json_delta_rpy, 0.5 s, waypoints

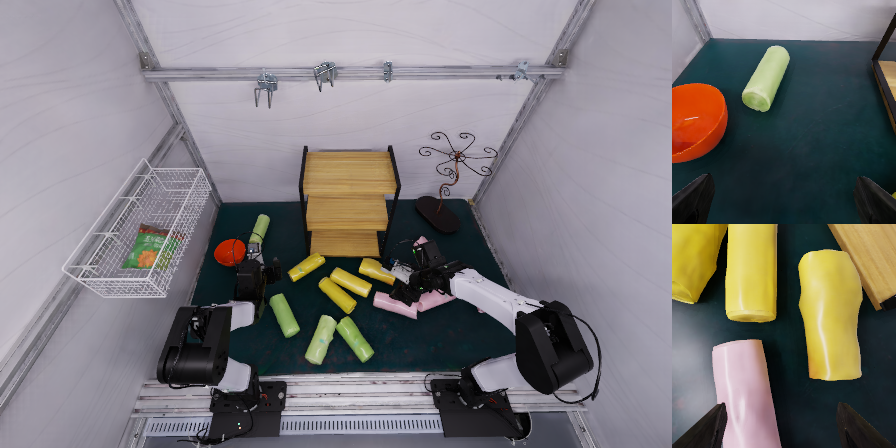R 291 -139 88, 31 42 -85, 87 -50 7, 77. L 383 317 98, 90 11 -42, 11 -99 -3, 92. Camera -133 60 892, 65 0 -76, -1 -100 -1

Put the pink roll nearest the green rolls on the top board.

{"right": {"position": {"x": -24.9, "y": 13.0, "z": -9.9}, "rotation": {"roll": -3.7, "pitch": 6.2, "yaw": 8.3}, "grip": 0.83}}
